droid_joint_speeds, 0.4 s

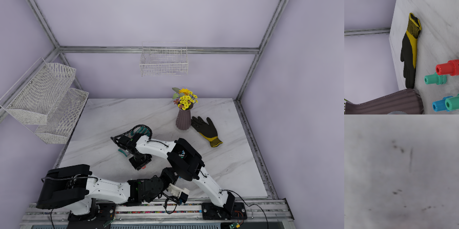R joints 61 134 110 -64 0 21, 217 98 17, -1 1 -100, 64 -77 -1, 39. L joints -82 93 34 40 -31 81, 144 -96 134, 63 -73 -27, -17 21 -96, 17. Camera -128 -52 866, 64 -1 -77, -1 -100 1

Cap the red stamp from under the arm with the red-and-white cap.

[0.00, -0.01, -0.02, 0.01, 0.01, 0.00, 1.00, 0.00, 0.00, 0.00, 0.00, 0.00, 0.00, 1.00]
